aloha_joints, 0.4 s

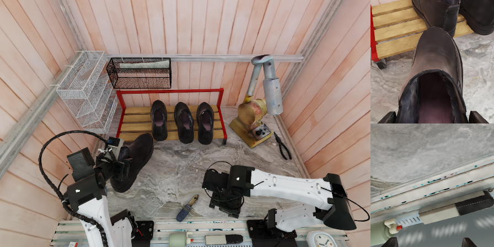R joints 71 80 64 -73 -10 94, 47 -75 130, -16 7 -98, -38 -93 0, 60. L joints 29 42 57 -63 34 32, 207 311 259, 76 -22 -61, -28 -96 0, 68. Camera -120 78 871, 64 -2 -77, -1 -100 1
[0.500, 0.729, 0.988, -1.106, 0.594, 0.561, 0.73, 1.241, 1.404, 1.123, -1.277, -0.168, 1.637, 0.65]

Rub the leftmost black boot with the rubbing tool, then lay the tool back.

[0.246, 0.989, 1.060, -0.583, 0.121, 0.120, 0.29, 1.236, 1.393, 1.116, -1.285, -0.167, 1.627, 0.65]
